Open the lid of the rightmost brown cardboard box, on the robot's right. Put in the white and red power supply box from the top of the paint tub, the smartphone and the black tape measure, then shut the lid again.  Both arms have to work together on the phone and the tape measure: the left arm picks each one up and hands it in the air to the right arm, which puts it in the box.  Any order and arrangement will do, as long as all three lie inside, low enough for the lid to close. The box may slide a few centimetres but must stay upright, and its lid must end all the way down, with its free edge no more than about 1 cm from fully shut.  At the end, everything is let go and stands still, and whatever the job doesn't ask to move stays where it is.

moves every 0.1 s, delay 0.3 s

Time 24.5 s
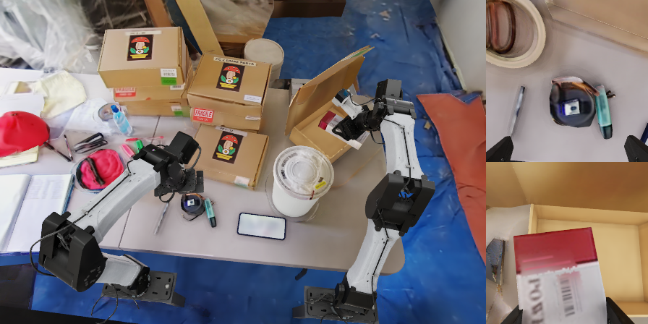C559 R584690397467581548576493564060 L458700342503598519600496508095

R499500531510505496490 L501514495499495503500
R501496527510504496490 L500511496499496503500
R501497524509503497490 L499510496499496503500
R502495522509503497490 L498509497499497503500
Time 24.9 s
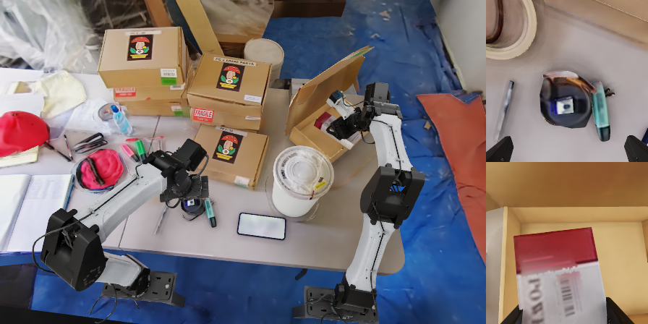C559 R583699404471582549580493559060 L461704340502598518599497510095

R502494521509503497490 L498510496499497503500
R501494521509502497490 L497510496499498504500
R500493519508502497490 L497509496499498504500
R500495519508502497490 L496507497499498503500
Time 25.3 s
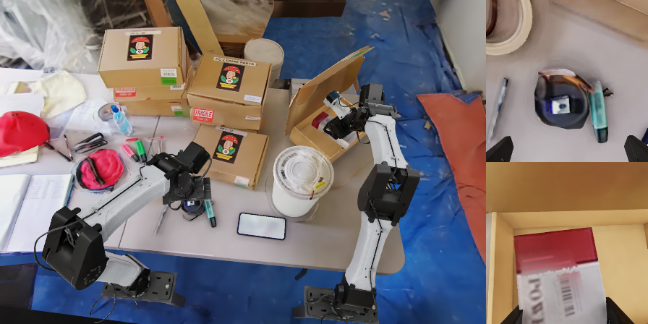C559 R582702407472582550581493558060 L462706339501598518599497512095

R500495519508502497490 L495506498499498503500
R501492519509502497490 L495506498499498503500
R502490517509501497490 L495505498499498503500
R503489516508501497490 L495505498499498503500
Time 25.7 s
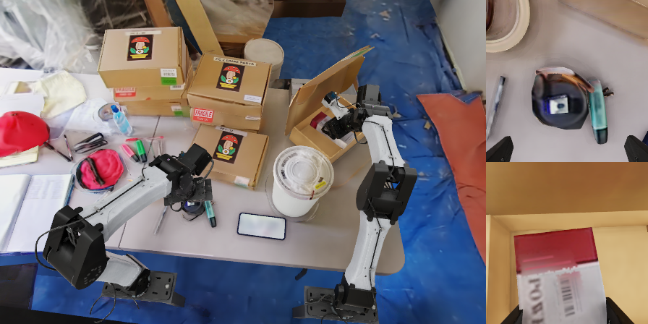C559 R581704408472582550582493557060 L463707339501598518599497513095

R503489515508501497490 L495505498499499503500
R503489514508501497490 L496503498
R503488514508501497490 L498502499
R503488513507501497490
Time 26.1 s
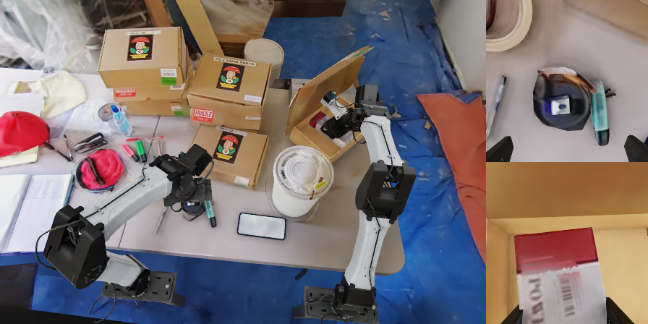C559 R581705409472581551582492557060 L462707339499598518599498514095

R502489510506501498490
R501491507504501498490
R501493505503501499490
R501494502
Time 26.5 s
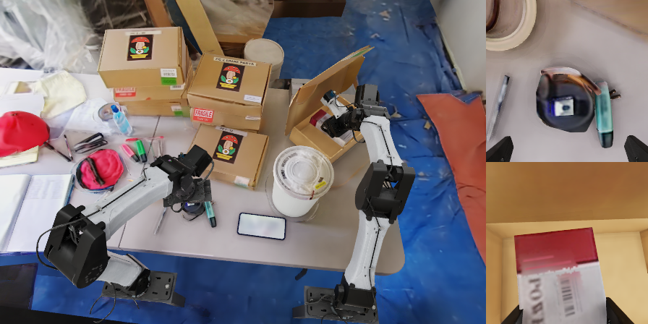C559 R582704411474580554582489556060 L462708338498598517599500514095

R500495501
R500496500
R500496500
R500496499
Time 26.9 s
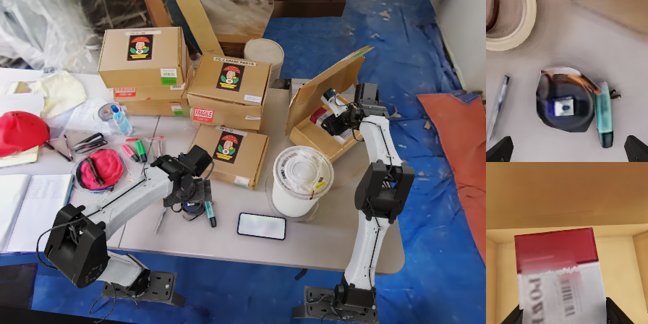C559 R582703413475579556582487555060 L462708338498598517599500514095

R500497499
R500497499
R500497499
R500497499
R500497499
R500498499
R500498499
R500498499
R500498499
R500498499
R496512499499499500490 L500509500
R492527499499498499490 L499518501500499500500
R489536499498497499490 L499524501
R490540500498497499490 L500525504
R493535503499497498490 L503521507503498498500
R497534504 L504517508504498497500
R499532502 L504511508504498497500
